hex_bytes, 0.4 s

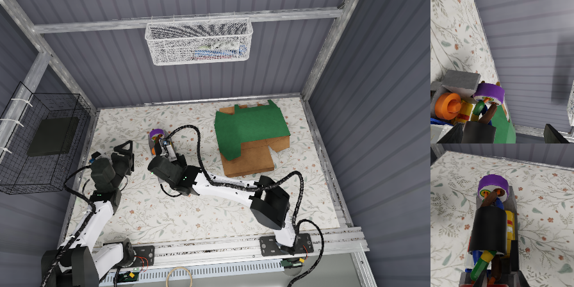R -191 782 400, -33 55 76, 92 4 38, 26. L -348 780 435, 13 28 95, 19 -95 25, 72. Camera 962, -1 86 51, 100 1 0

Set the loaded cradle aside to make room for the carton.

7FC7FA7FD8037F97F0BCC8028018098048118033B0
